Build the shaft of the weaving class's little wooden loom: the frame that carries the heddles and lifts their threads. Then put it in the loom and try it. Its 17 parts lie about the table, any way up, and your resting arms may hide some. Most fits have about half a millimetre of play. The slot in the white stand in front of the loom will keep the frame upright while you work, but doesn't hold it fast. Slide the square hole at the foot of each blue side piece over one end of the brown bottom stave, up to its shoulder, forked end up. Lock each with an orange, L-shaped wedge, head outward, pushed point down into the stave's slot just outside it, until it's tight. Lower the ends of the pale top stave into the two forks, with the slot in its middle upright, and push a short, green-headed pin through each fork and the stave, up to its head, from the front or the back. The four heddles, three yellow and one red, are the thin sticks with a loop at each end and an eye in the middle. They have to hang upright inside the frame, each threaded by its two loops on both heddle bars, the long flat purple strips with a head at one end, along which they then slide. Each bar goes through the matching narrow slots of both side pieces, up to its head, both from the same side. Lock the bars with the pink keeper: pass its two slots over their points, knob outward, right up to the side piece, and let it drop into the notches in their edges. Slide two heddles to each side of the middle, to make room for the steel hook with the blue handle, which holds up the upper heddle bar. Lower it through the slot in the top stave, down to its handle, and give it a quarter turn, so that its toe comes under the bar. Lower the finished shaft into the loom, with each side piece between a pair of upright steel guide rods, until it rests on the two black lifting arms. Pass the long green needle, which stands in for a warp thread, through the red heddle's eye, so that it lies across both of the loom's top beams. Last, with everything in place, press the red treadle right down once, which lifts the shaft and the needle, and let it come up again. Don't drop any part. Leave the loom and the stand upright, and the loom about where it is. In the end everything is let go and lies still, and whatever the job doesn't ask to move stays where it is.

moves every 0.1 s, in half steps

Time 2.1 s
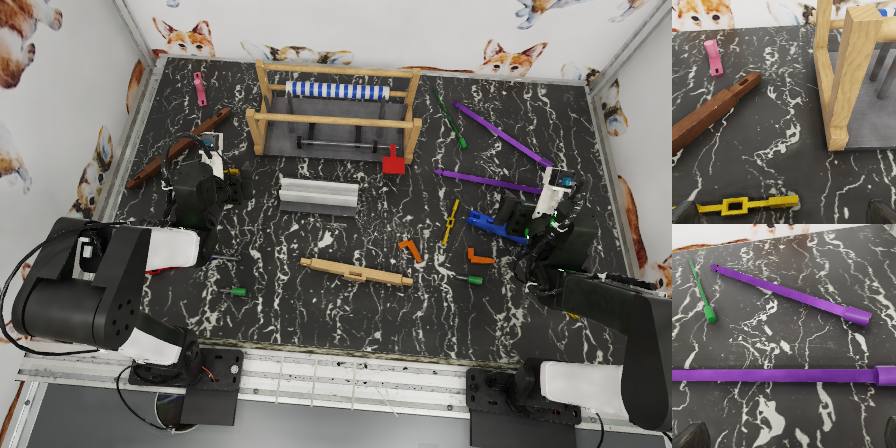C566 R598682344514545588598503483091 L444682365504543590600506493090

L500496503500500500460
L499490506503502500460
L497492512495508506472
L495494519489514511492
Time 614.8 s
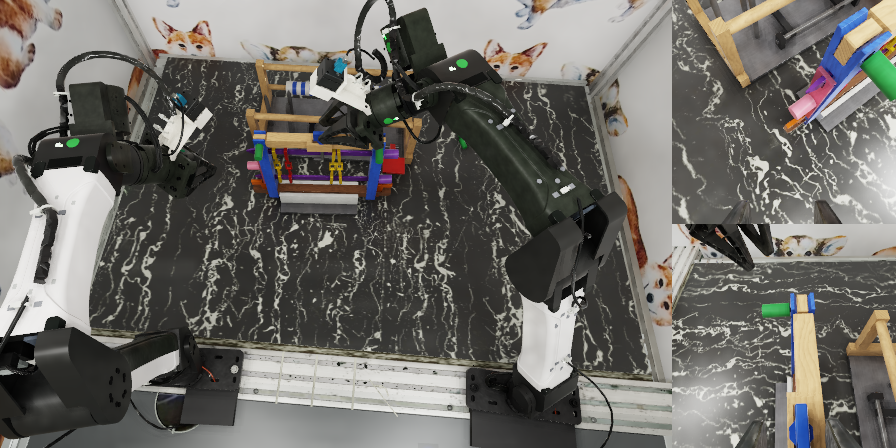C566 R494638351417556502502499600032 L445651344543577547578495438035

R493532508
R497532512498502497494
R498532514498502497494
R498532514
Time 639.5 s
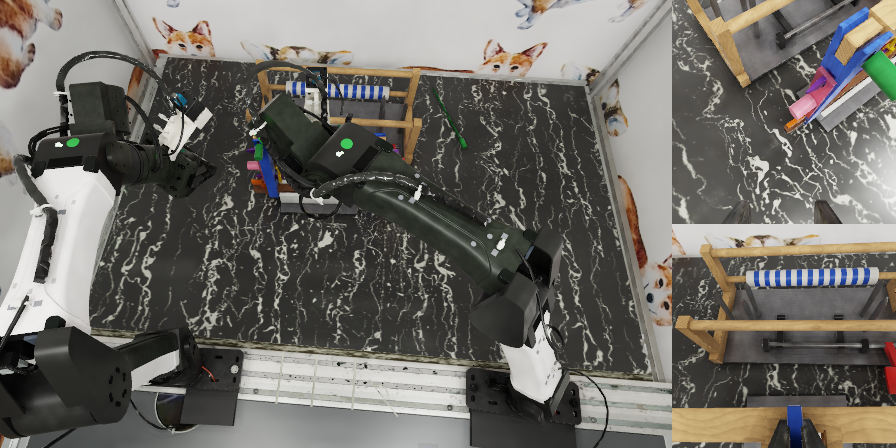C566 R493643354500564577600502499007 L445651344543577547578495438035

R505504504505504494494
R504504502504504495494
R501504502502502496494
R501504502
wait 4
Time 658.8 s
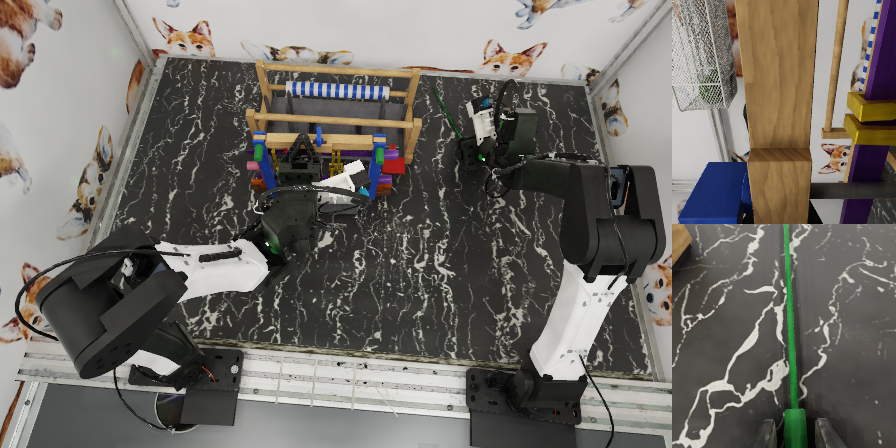C566 R577699390478565573596499529022 L488648355503500600500600500019

R500500500 L498404497518500478490
L495390496519500475490
L494368495520500474490
L494346495524500472490
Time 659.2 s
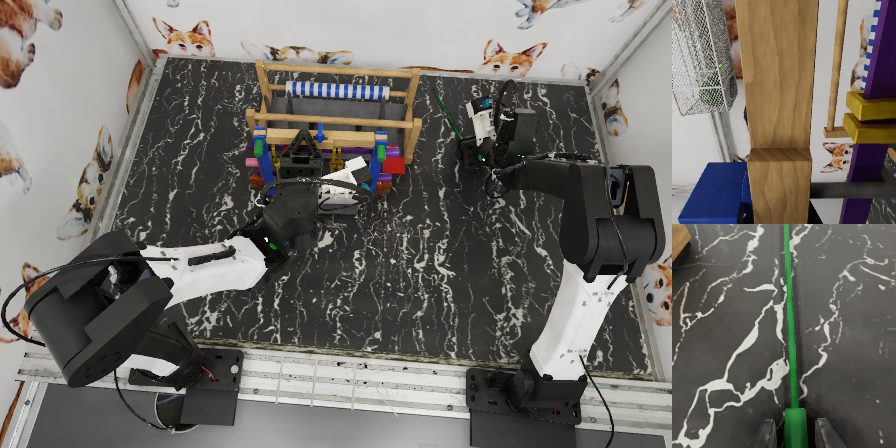C566 R577699390478566572596499529022 L488644356503502600498600498019

L494358492524502472490
L494354492524502472490
L497356492522502476490
L501346494520504477490
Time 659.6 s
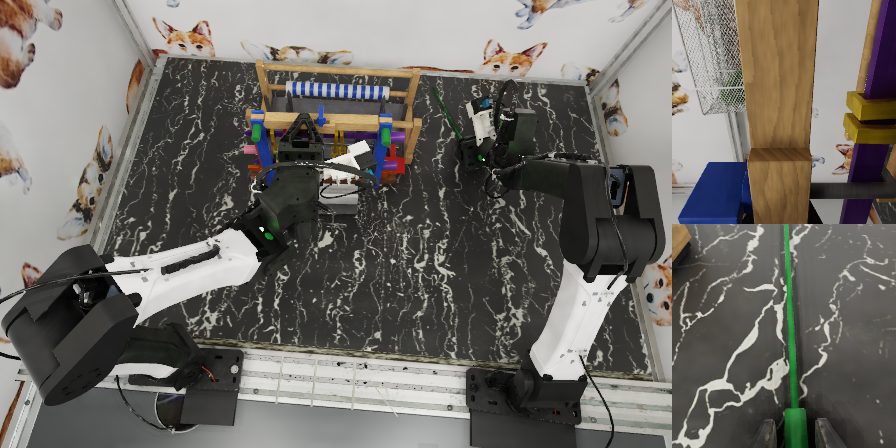C566 R577699390478566572596499529022 L489634357503501600499600499019

L499332493522504476490
L494352489523504474490
L496354488522506476490
L497356490521506478490
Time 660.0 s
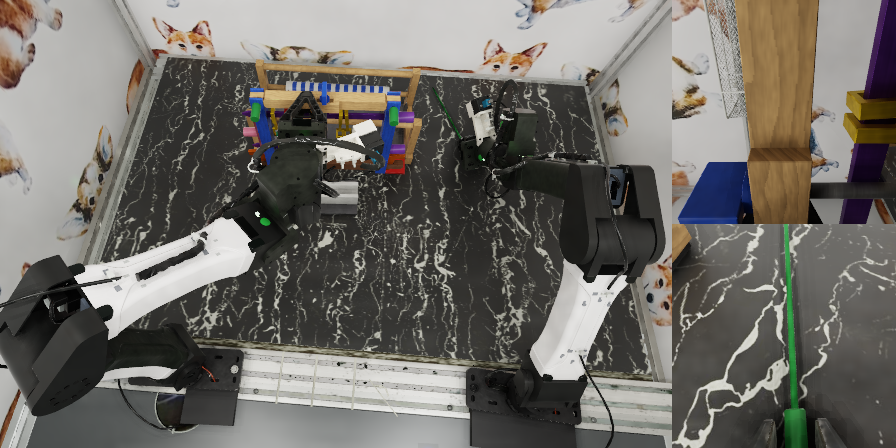C566 R577699390478565573596499529022 L491623358504501600500600499019

L506354505518508481490
L509348515521508478490
L509354531523508477490
L510370543521506478490
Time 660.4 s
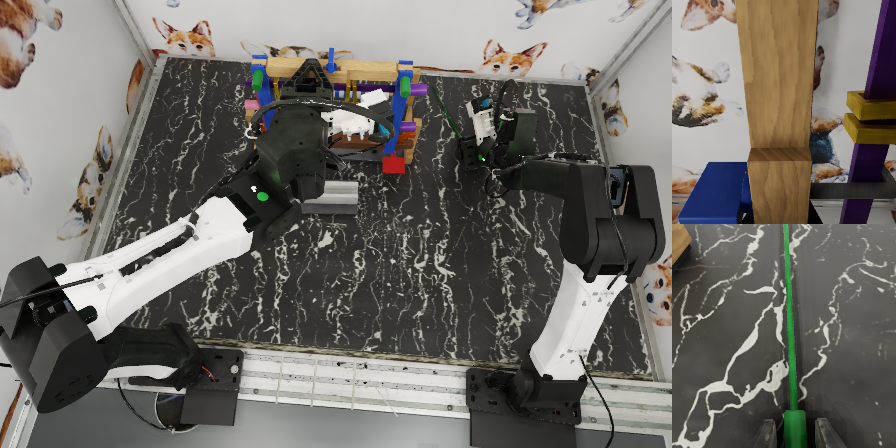C566 R577699390478565573596499529022 L493610362506499600501600501019

L512390554519506482490
L510396558519506482490
L505398559522506480490
L503394559526506478490
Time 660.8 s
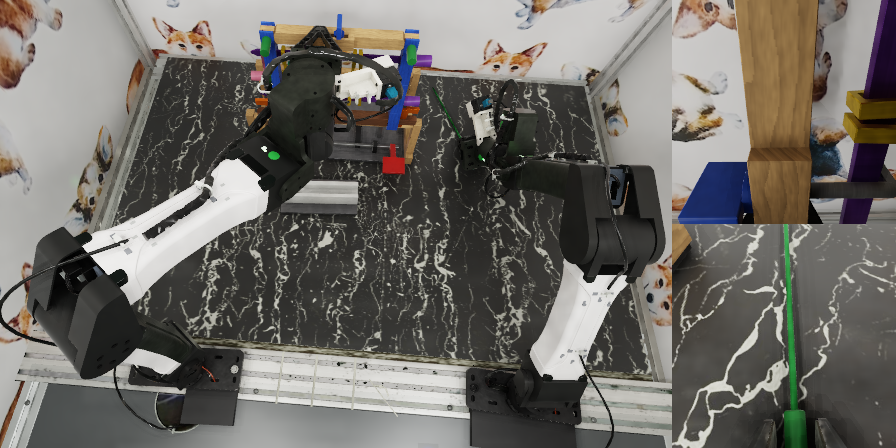C566 R577699390478565573596499529022 L496608374506501600499600499020

L500396558527506476490
L498398560529506475490
L495400559530506477490
L493400559530506477490
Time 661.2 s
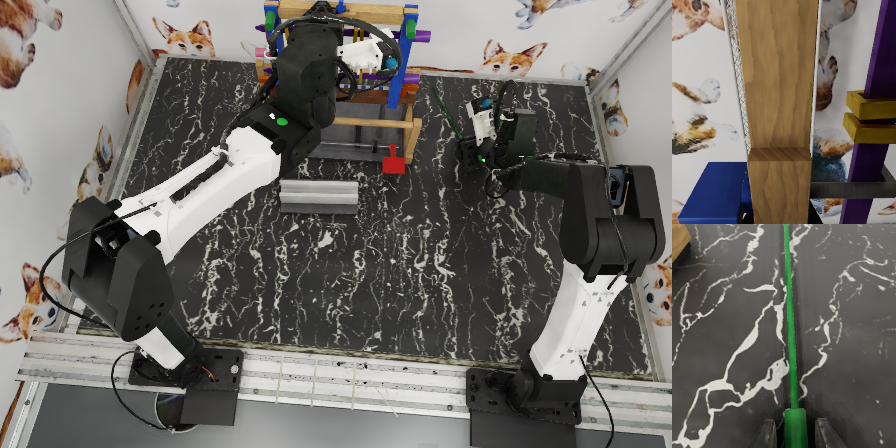C566 R577699390478565573596499529022 L497608388506501600499600499020

R500498500500500500493 L492404555531506478490
R500500500500500500493 L490406549533506477490
L492402526533506477490
R500500500500500500485 L492406516533504477490
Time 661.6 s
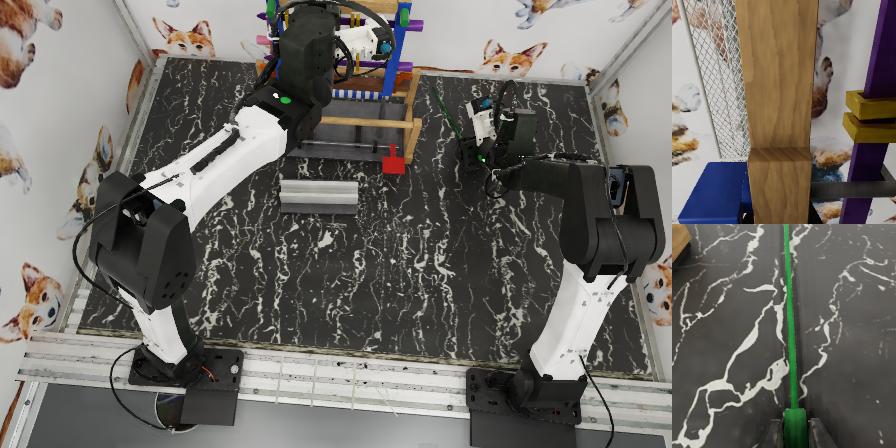C566 R577699390478565573596499529013 L496613398506503600498600497020

R500500500500500500485 L492402509534504479490
R500500500500500500490 L491398507536502477490
R500500500500500500490 L488390501537502476490
R500500500500500500490 L486388495537502476490
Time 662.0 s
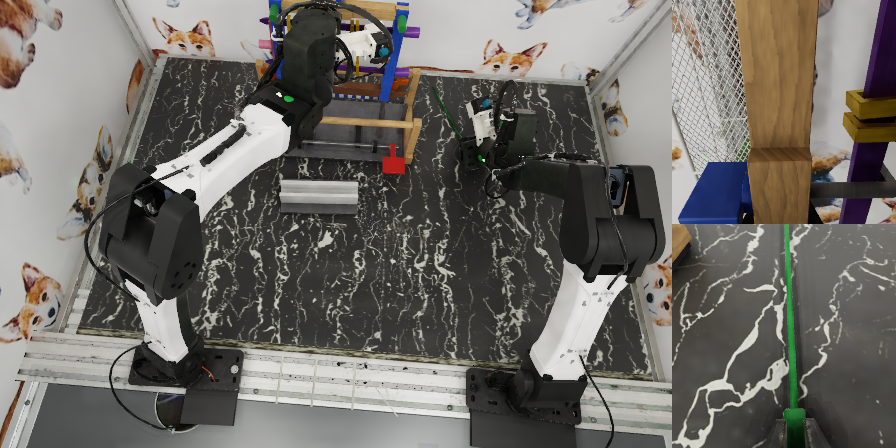C566 R577699390478565573596499529010 L496618401507506600496600494020

L490384490537502476490
L490384487537502476490
L491390489536502477490
L491398489534502479490
L491404489534502479490
L491406489532502480490
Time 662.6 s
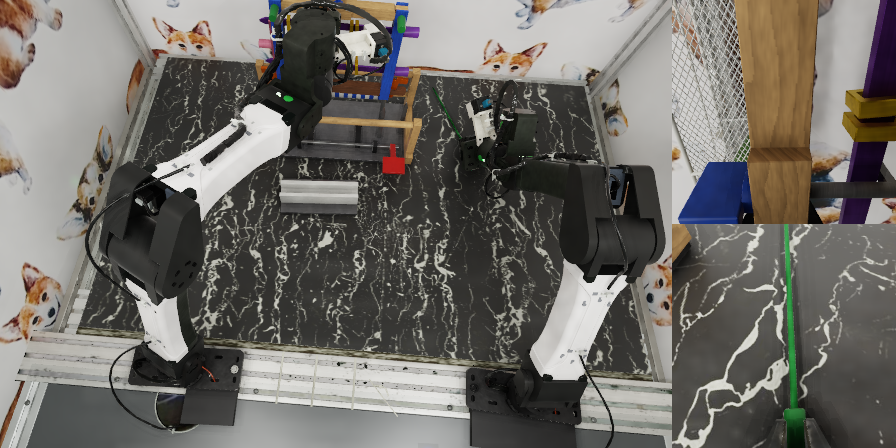C566 R577699390478565573596499529010 L496618401507506600496600495020

L491406489532502480490
L491408489531502478490
L491408489531500478490
L491408489531500478490
L491408489531500478490
L491406489532500480490
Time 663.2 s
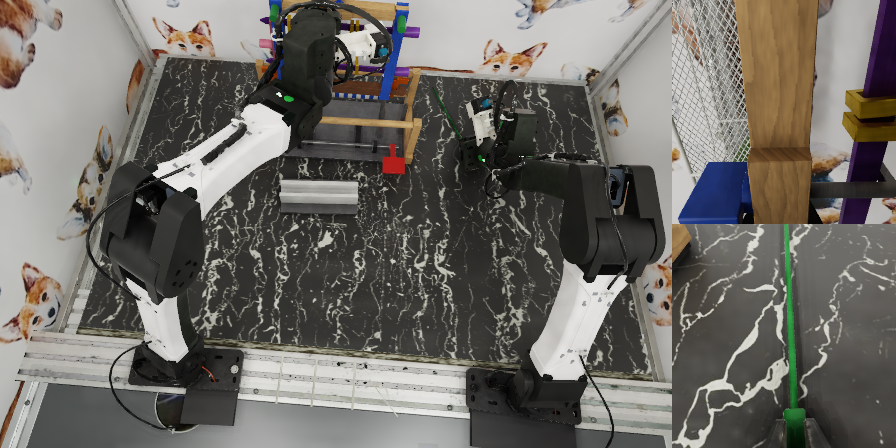C566 R577699390478565573596499529011 L496618401507505600496600495020

L491404489532500480490
L491406489531500478490
L491410489530500479490
L491412489528500481490
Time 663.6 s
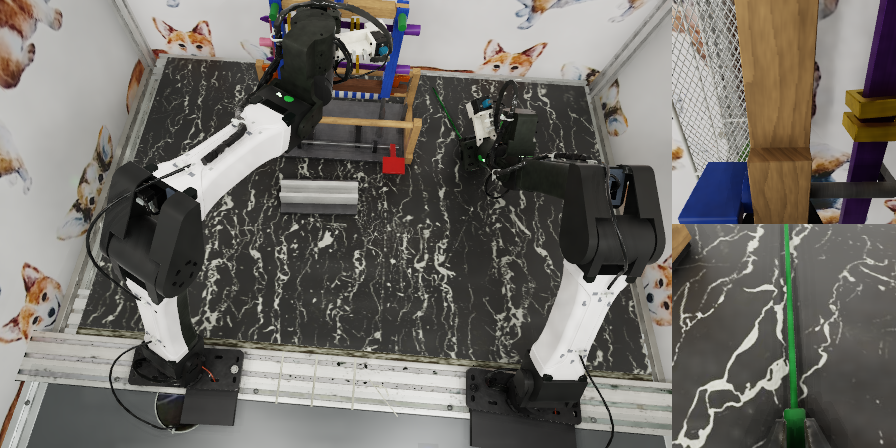C566 R577699390478565573596499529011 L496617401507504600497600496020

L491412489530502479490
L491412489530502479490
L491412489528500481490
L490412487528500481490
L490414487528500481490
L491414489528500481490
L490414487528500481490
L490414487528500481490
R501478507504500499490 L491416489528500481490
R501458514507500499490 L491420489526500482490
R500450513507500499490 L490418487530500479490
R500444513507500499490 L489416486531502478490
R501436512507500499490 L489442489524500482490
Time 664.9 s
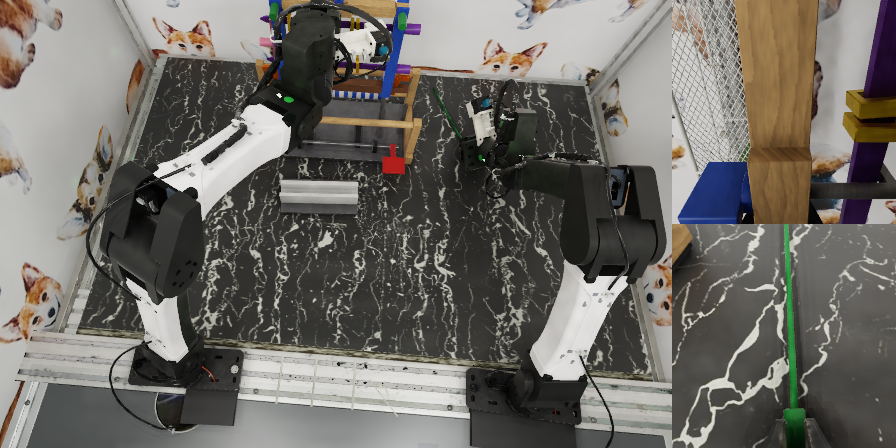C566 R577699389478566572596499529011 L496617401507503600497600497020

R500428513507500499490 L491466492516500485490
R493418508505498504490 L492462493517500487490
R486412505505498509490 L492450493521500484490
R472414486500500523490 L492438493522500483490
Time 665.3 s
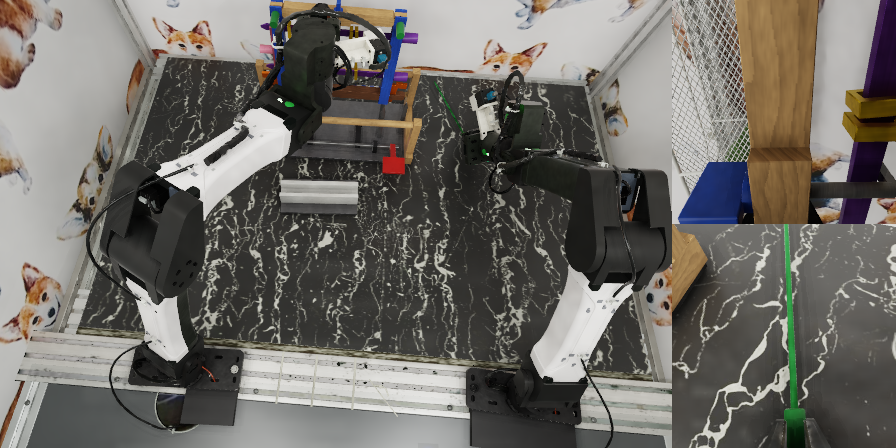C566 R576692389477565572596501529010 L496621401507506600496600494020

R458420472494504535490 L492434493522500483490
R449424464493506543490 L492434493524500482490
R444432460490508549490 L492434493524500482490
R446436463491508550490 L492434493524500482490
